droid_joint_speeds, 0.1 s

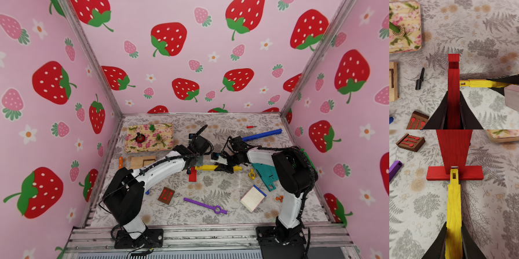R joints 23 112 60 -17 -39 -57, 320 -55 28, 2 70 -72, 100 -4 -1, 22. L joints -44 97 72 -41 -19 -37, 324 73 131, 52 -4 -86, -5 -100 2, 16. Camera -107 71 893, 63 -1 -78, -2 -100 0

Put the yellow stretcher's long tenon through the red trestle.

[0.05, 0.04, 0.05, 0.03, 0.02, 0.06, 1.00, 0.02, 0.00, 0.01, -0.01, 0.05, 0.00, 1.00]
